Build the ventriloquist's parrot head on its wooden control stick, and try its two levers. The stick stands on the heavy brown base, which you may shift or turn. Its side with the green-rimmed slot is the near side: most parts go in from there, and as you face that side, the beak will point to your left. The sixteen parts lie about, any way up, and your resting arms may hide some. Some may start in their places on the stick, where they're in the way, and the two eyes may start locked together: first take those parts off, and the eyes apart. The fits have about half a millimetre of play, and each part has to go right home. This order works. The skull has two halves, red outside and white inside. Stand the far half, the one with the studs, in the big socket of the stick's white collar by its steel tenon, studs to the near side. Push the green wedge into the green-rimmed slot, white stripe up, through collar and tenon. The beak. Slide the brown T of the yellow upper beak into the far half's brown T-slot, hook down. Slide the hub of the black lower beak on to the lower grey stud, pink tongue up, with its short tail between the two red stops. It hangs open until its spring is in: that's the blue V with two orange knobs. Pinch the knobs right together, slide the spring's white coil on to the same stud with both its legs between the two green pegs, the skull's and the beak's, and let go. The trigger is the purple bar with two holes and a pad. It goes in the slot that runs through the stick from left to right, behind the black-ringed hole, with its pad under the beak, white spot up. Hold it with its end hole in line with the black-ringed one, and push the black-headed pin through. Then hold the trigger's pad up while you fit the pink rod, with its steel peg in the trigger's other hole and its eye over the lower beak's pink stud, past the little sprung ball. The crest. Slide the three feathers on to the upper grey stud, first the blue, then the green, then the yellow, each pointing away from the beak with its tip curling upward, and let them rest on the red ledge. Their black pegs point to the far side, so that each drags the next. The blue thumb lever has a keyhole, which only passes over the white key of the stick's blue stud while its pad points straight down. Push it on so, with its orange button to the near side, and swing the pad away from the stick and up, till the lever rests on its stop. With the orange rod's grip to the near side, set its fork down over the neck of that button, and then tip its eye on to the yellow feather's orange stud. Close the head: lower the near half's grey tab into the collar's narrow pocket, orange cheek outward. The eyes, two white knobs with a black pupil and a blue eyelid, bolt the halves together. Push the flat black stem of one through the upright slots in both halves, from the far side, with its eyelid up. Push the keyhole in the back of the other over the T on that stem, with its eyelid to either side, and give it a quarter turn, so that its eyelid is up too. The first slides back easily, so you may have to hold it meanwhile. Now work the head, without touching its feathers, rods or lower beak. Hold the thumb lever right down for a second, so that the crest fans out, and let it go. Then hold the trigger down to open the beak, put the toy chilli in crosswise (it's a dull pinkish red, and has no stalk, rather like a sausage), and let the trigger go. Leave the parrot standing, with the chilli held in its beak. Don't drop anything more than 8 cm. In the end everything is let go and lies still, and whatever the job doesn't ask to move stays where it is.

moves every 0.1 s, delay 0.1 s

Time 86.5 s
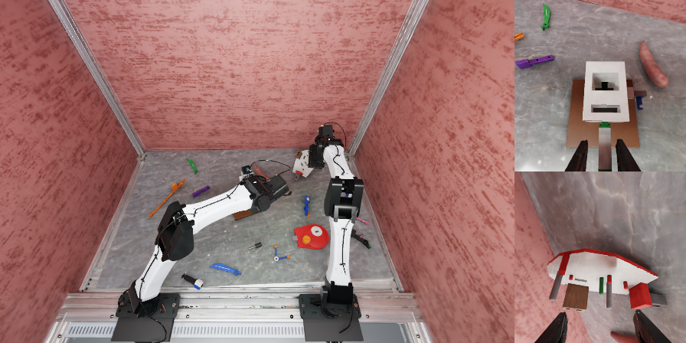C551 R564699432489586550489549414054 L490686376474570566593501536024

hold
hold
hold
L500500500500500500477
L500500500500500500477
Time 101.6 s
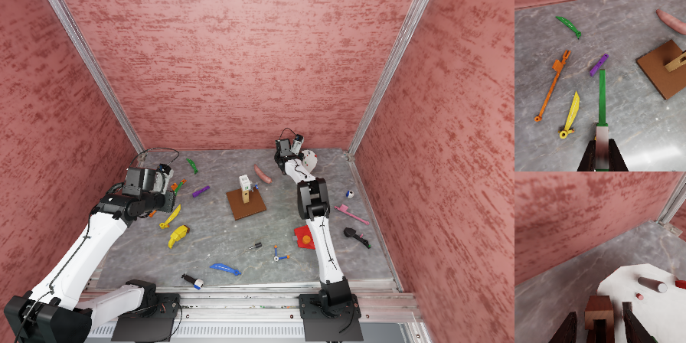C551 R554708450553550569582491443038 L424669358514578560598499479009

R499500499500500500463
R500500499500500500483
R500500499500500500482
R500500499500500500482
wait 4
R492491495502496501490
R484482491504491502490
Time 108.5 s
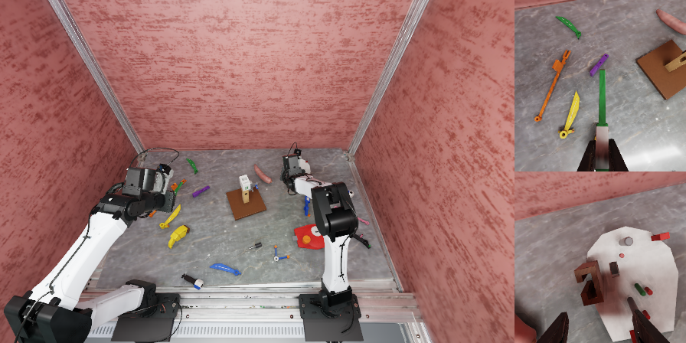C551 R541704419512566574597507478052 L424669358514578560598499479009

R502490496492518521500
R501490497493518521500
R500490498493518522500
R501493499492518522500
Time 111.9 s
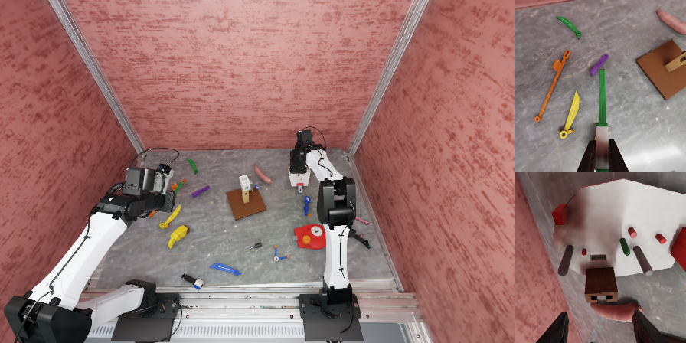C551 R540698423484585549499550413052 L424669358514578560598499479009

R492515509
R493509511503498498500
R493504513504498499500
R493503511504499499500
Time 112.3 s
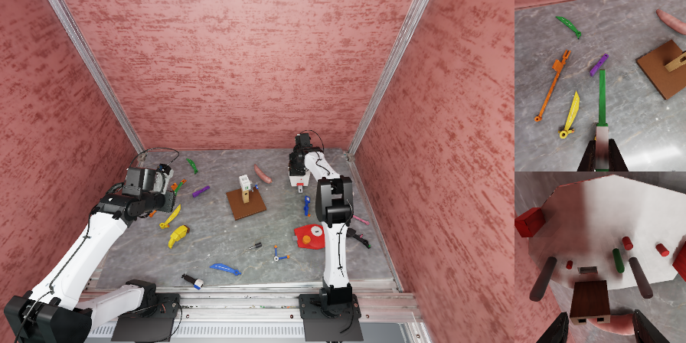C551 R540704424484587547500548412053 L424669358514578560598499479009

R493502511504499499500
R493501511503499499500
R492502511503499499500
R492504511503499499500
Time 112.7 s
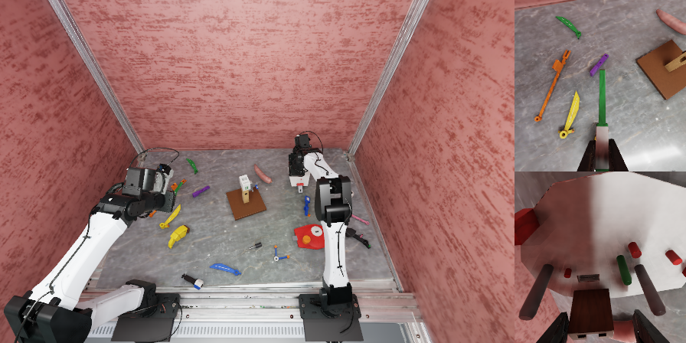C551 R540707426484586548500548412053 L424669358514578560598499479009

R493502509503499499500
R493498508503499499500
R493495507503499499500
R493494507503499499500
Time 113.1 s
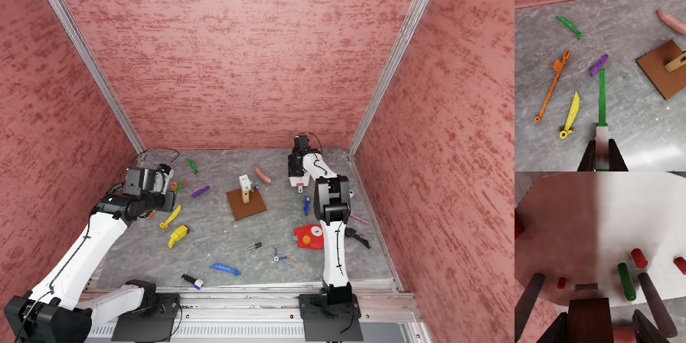C551 R540709426484587547500548412053 L424669358514578560598499479009

R494495506503499499500
R494495506503499499500
R495497504
R497498504
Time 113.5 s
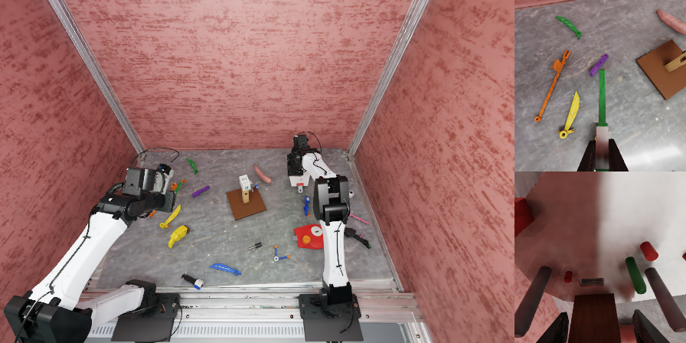C551 R538708427483586548501549413053 L424669358514578560598499479009

R500499503
R502499502
R502499501
hold
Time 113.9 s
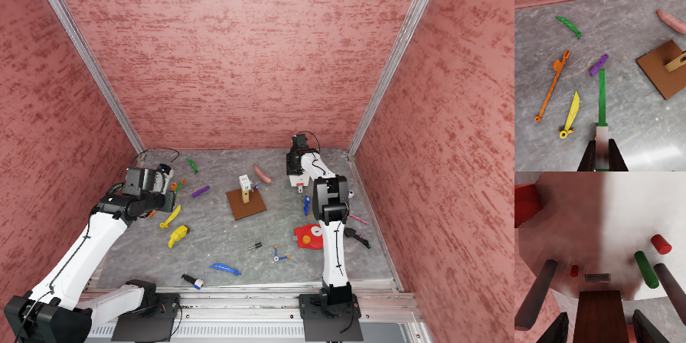C551 R538707428484585550502551414053 L424669358514578560598499479009

R501500500500501500460
R501500500500501500460
R501500500500500500465
R501500500500500500467
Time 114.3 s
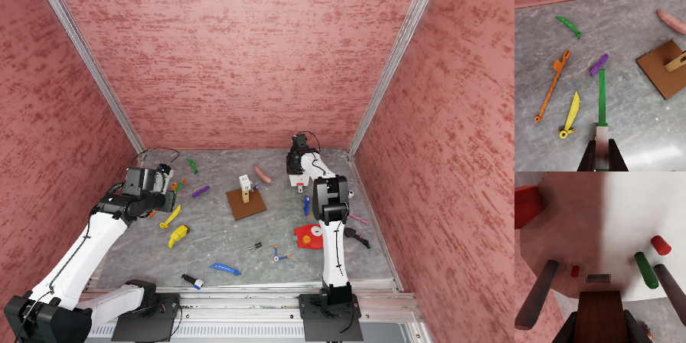C551 R538707428484585550502551414034 L424669358514578560598499479009

R501500500500500500467
R500500499500500500467
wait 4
R498485498 L509501504504501497492
R496471496502499500490 L517501507508502495492
R495468496 L518502508508502495492
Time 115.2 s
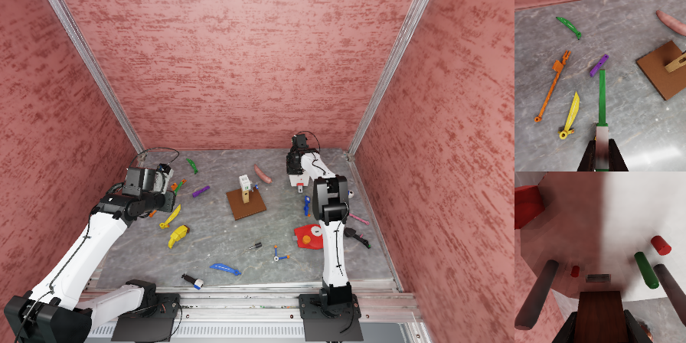C551 R538707428484585549502550414035 L424669359514578561598498479009

R490455497506498501490 L518500508509501494492
R484440497511497502490 L517496511511500493492
R481429498514497503490 L518497511512500493492
R479424497517496504490 L521495512514501491492
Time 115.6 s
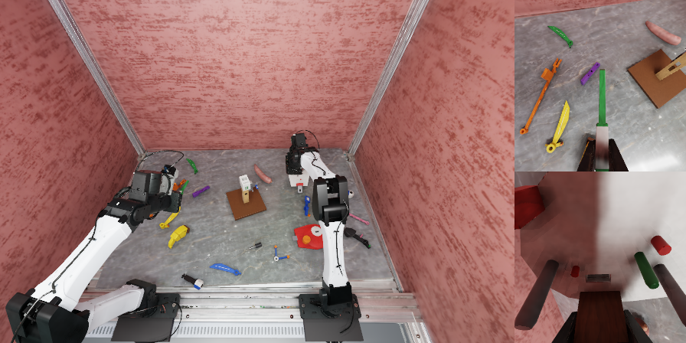C551 R537706427484586548502549413035 L429670361518574565597495478009

R478428497519496504490 L524492514516501490492
R479437496518497504490 L526489516518501488492
R478441496518497505490 L528487517519501488492
R475439494519496505490 L525485515519500488492
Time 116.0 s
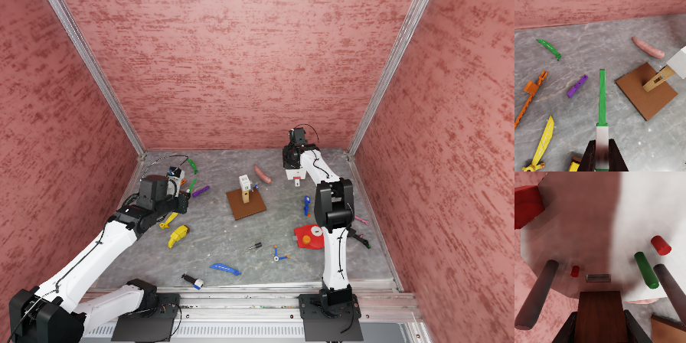C551 R530689425480578559505561421035 L437672364526564572596489474009

R474435491521496505490 L521482513518499489492
R472430488522496506490 L518481512517499489492
R477436492520497506490 L513482510514499491492
R478437492520497506490 L513483509513499491492
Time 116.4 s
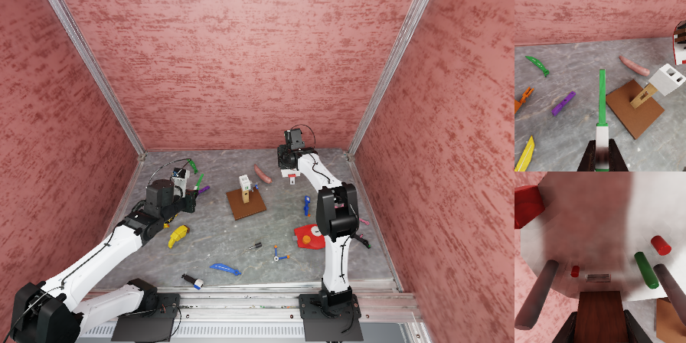C551 R523680421475570566507570429035 L443670367532551580595484472009

R478439490520497506490 L514485508513500491492
R475440484521497506490 L516487507513500491492
R478443487519497505490 L513491506511500492492
R477439487521497506490 L517504503508501493492
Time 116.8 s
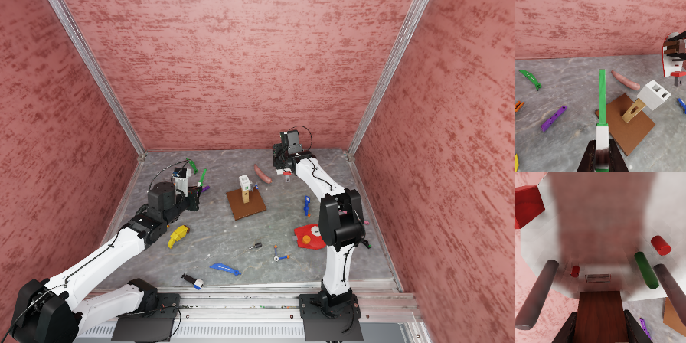C551 R517673417471563572508577436035 L446667368536542584593481470009

R477436487522497507490 L521516499505502493492
R475436482523497507490 L526527495502503493492
R478441485520497507490 L520520496502502494492
R477438485521497508490 L515512498503501494492
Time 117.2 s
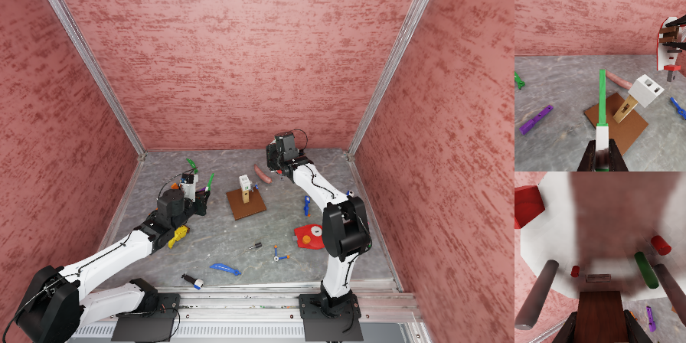C551 R509664411465552578508584447035 L454675368541538583591476466009

R478438484522497508490 L512507500504500494492
R475437479523497508490 L513512499503501495492
R479441482521497508490 L510512498502501497492
R479438481523497509490 L510513498501501497492
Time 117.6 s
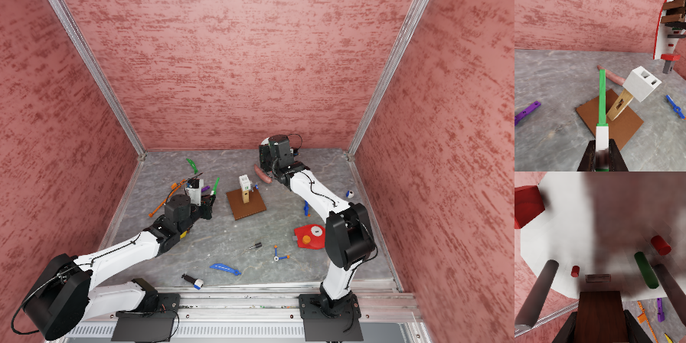C551 R502657407461543581508590456035 L457679367543537582590473465009

R479437480524497510490 L511512497502501497492
R476437476525496510490 L513517496501501497492
R480440480522496509490 L509514496
R480438478523495509490 L505505498
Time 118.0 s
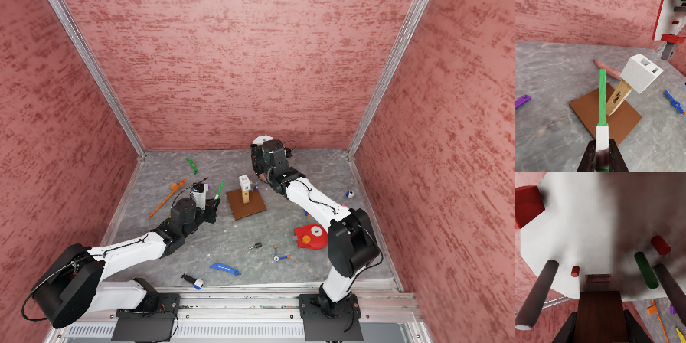C551 R493650401455530584505595469035 L461686366545538581589472464009

R480438476525496510490 L501497500503499498492
R476439470526495510490 L501497500503500498492
R471451467524493509490
R474460469521492507490
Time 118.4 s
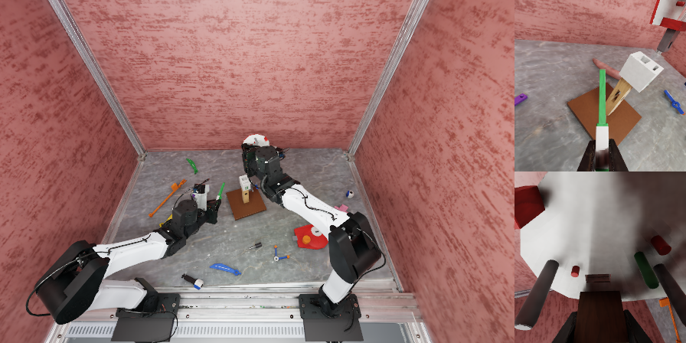C551 R484644395450517585503598482035 L462686366545537581589471464009

R480467472518493506490 L500501498
R489466480516496506490 L500502498
R493468484514497505490
R496472487513498505490
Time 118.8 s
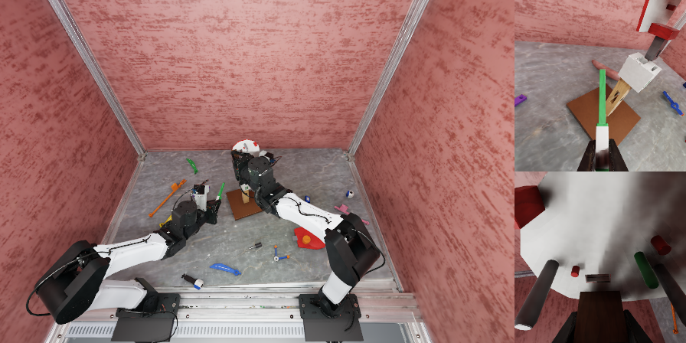C551 R477646388444511582504599490035 L462686366546535582588471463009

R496478488511498504490
R496480488510497504490
R496481489509497504490
R496484490507497504490
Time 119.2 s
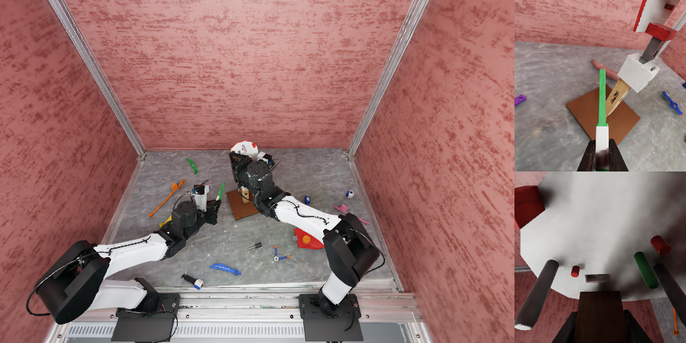C551 R476646387443508582504600494035 L462686366546535582588471463009

R495486490506497503490
R495489490506497503490
R494492490505497502490
R495492491505497502490
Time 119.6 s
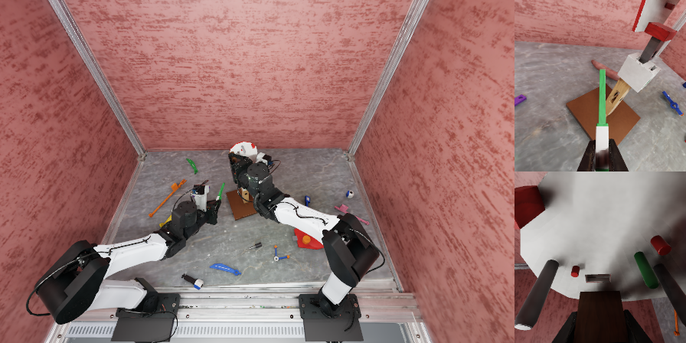C551 R475646386443505582503600496035 L462686366546535582588471463009

R495492492504497502490
R496492492503497502490
R496492493503497502490
R496491493503497502490
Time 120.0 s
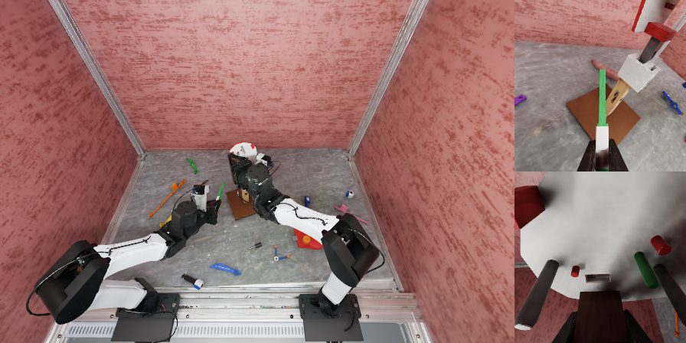C551 R475646385442504582503600498035 L462686366546535582588471463009

R496492493503497502490
R497492494503498502490
R498492495502498502490
R500492497
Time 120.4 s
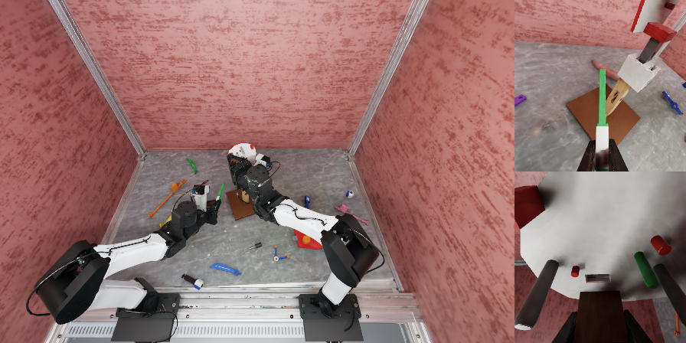C551 R474646384442503581503600499035 L462686366546535582588471463009

R500492498
R501492498
R501492498
R501492499
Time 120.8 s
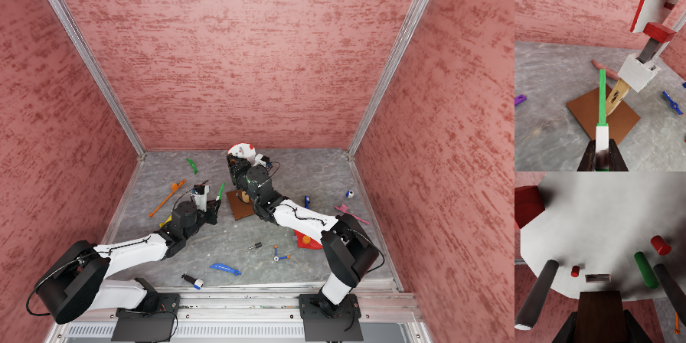C551 R473646384441503581503600499035 L462686366546535582588471463009

R501492499
R501493499
R501495500
R501497500
